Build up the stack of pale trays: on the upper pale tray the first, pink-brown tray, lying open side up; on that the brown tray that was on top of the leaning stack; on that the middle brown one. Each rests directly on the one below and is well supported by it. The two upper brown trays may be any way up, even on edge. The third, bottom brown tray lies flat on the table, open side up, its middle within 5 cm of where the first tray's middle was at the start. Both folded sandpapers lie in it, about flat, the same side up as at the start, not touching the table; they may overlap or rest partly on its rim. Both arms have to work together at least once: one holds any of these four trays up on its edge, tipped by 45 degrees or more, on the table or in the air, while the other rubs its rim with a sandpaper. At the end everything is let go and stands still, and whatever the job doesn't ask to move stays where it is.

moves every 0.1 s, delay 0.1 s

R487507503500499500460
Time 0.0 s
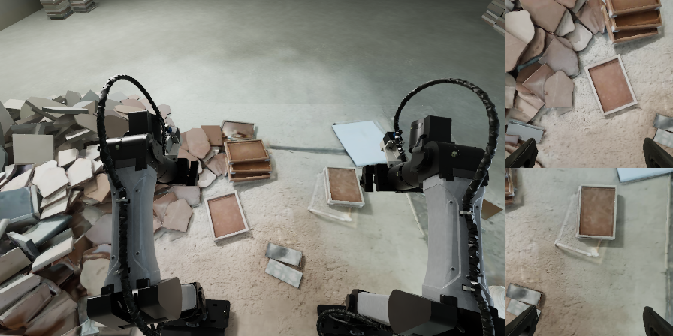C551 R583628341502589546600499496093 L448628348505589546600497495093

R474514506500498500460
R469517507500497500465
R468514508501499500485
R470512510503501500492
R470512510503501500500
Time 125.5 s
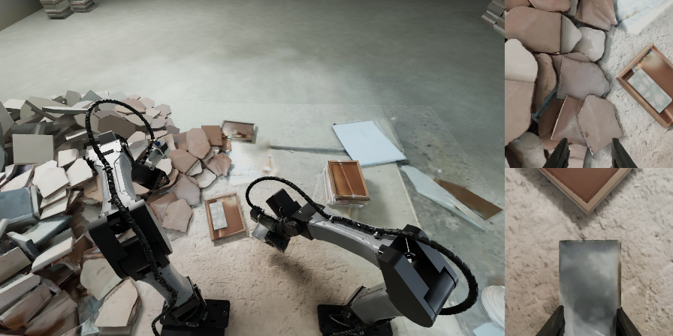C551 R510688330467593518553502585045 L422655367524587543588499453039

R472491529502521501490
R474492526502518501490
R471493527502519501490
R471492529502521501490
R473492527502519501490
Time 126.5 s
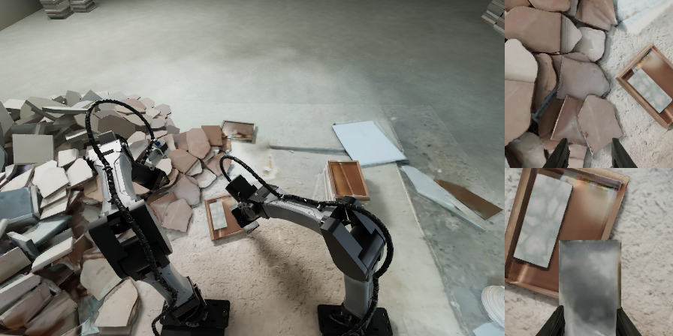C551 R488687348477592531584502555045 L422655367524587543588499453039

R473499527501521499490
R472501526501521499490
R481510519501517498490
R489516513501513498490
R495518508501510498490
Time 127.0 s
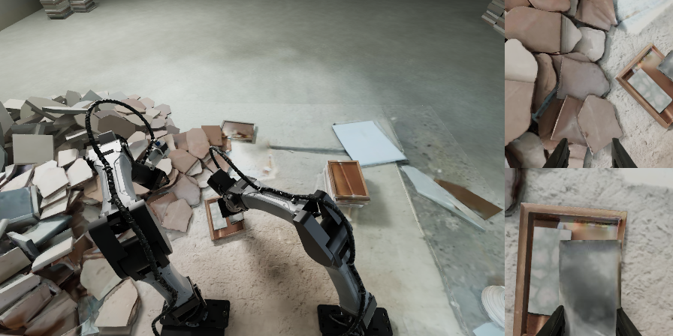C551 R477690358484592535593503536045 L422655367524587543588499453039

R495515508501508498490
R493508509502506500490
R493504508503504501490
R495503505503502500490
R495505505504501500490
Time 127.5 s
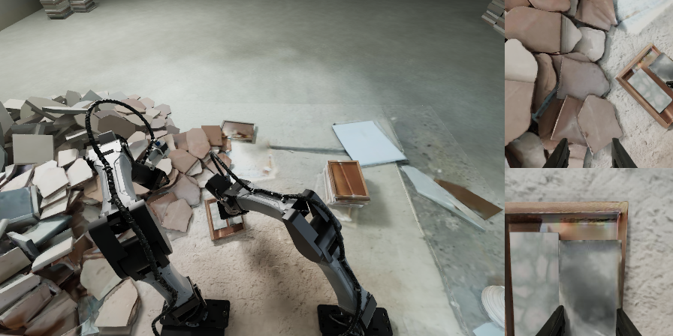C551 R477696359488593534596502528045 L422655367524587543588499453039

R496506504503501500490
R497509503
R498511502
R499511502
R499509502
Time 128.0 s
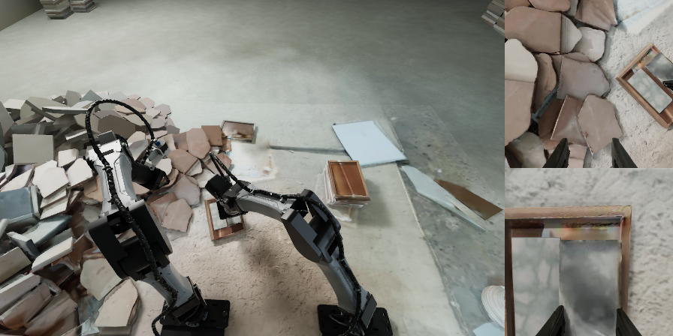C551 R476698359487593536596503528045 L422655367524587543588499453039

R499506502
R499504502
R499504502
R499504501
R500502500
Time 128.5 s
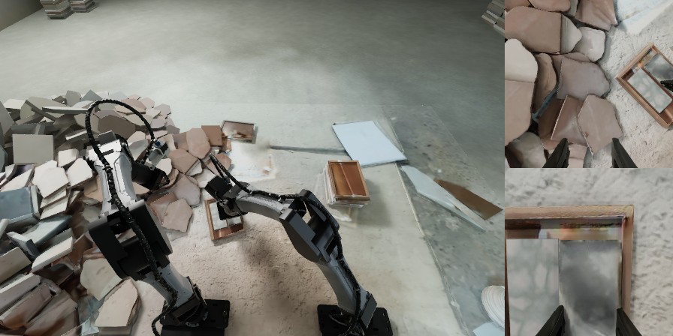C551 R476699360488592536596502527045 L422655367524587543588499453039

hold
hold
hold
hold
hold
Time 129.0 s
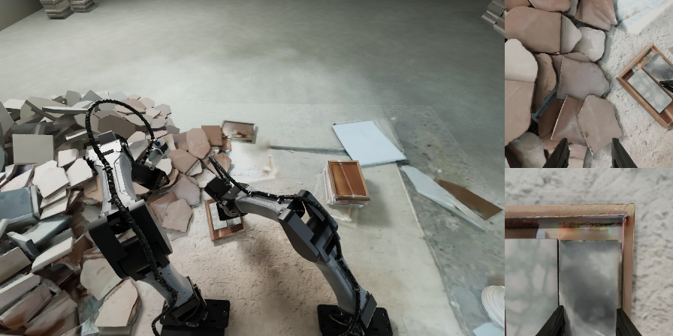C551 R476700360489592537596501527045 L422655367524587543588499453039

R500499500500500500524
R500499500500500500524
R500499500500500500521
R505500500
R504500501
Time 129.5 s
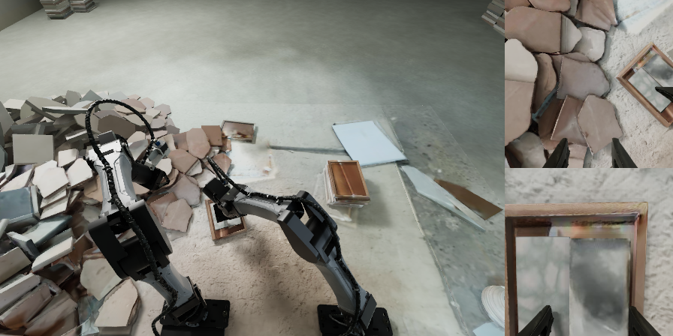C551 R474699359487592537596502529067 L422655367524587543588499453039

R504500501
R504494501
R504488501
R503479501
R502471502
R500452503
R500436504502499503500
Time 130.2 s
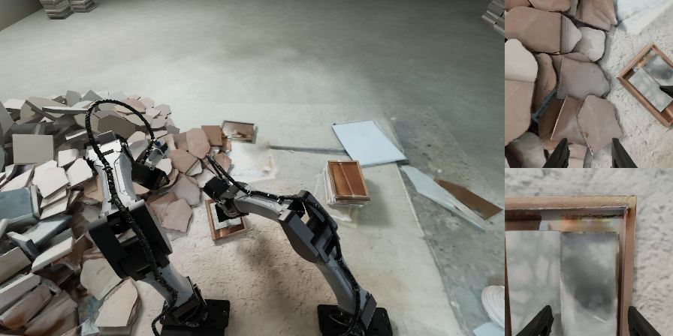C551 R477698358491593535596498528067 L422655367524587543588499453039

R516433503503499504500
R533434502503499504500
R543447500502499503500
R544462499501498502500
R534476497500496502500
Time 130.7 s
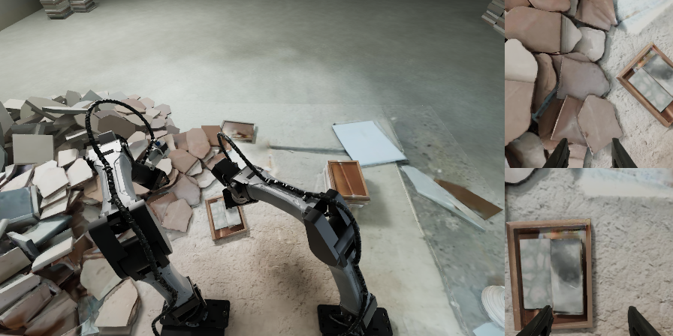C551 R487678361491592538597499524067 L422655367524587543588499453039

R531481495499495502500
R528479496500495503500
R527476497501495504500
R516478498502495505500
R512480498502495505500
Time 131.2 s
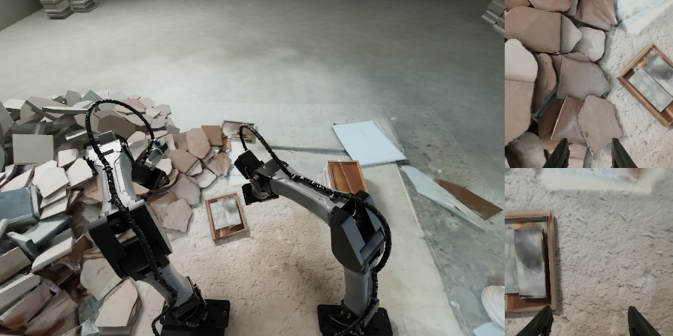C551 R503674361494593536597497524067 L422655367524587543588499453039

R509484497501495504500
R509485497501495504500
R508484498502496505500
R506484498502496505500
R503485498502496505500
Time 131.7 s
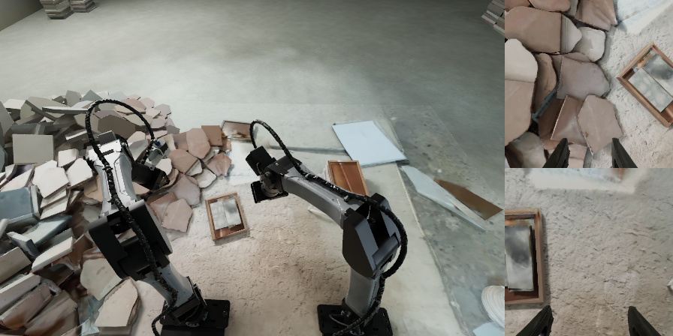C551 R510671361493593536597498525067 L422655367524587543588499453039

R502485499502496505500
R502486498502496504500
R503486498502496504500
R501487498502496504500
R498488497502497504500
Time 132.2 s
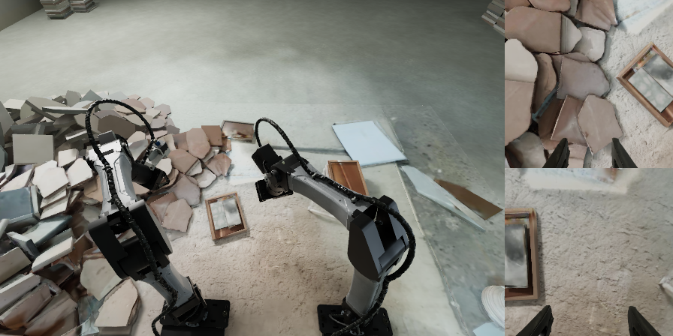C551 R513670361493593536597498525067 L422655367524587543588499453039

R496489497502497504500
R495489497502497505500
R494489498502497505500
R494488498502497505500
R494489500502497504500
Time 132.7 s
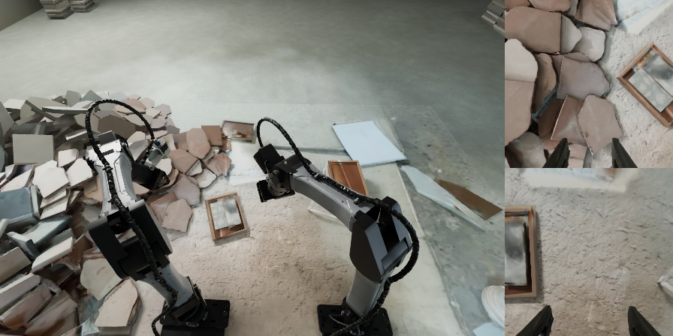C551 R514669360492593536597499526067 L422655367524587543588499453039

R495493501502498503500
R496497502
R498499502
R499499502
hold
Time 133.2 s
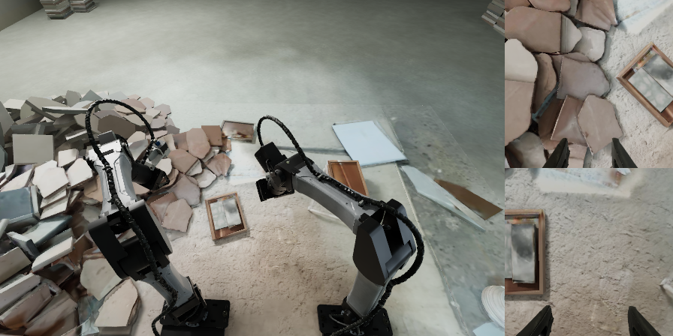C551 R513667360488592537596501528067 L422655367524587543588499453039

hold
hold
hold
hold
hold
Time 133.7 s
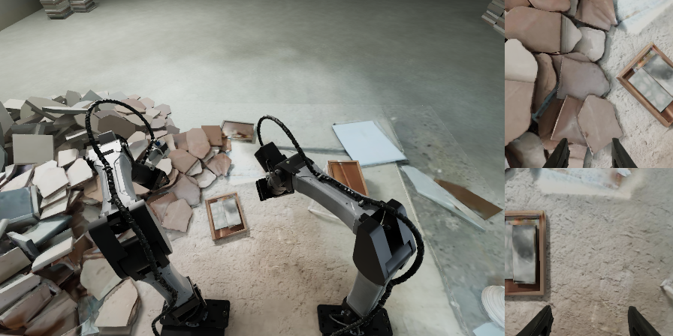C551 R512667360488592537596502528067 L422655367524587543588499453039

hold
hold
hold
hold
hold
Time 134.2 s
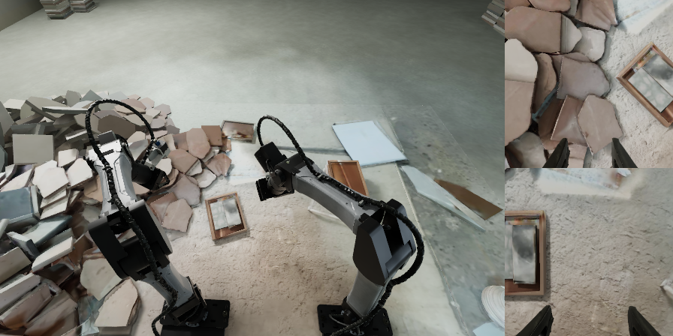C551 R512667360488592537596502528067 L422655367524587543588499453039

hold
hold
hold
hold
hold
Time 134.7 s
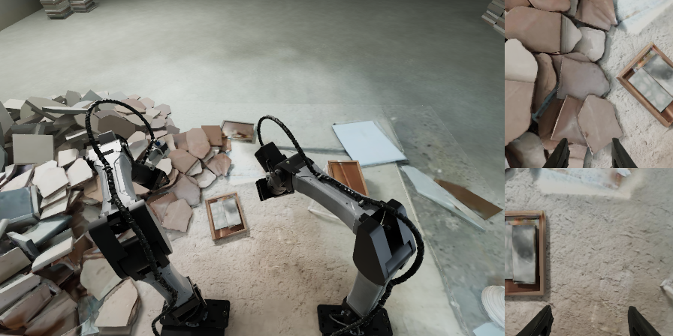C551 R512667360488592537596502528067 L422655367524587543588499453039

done
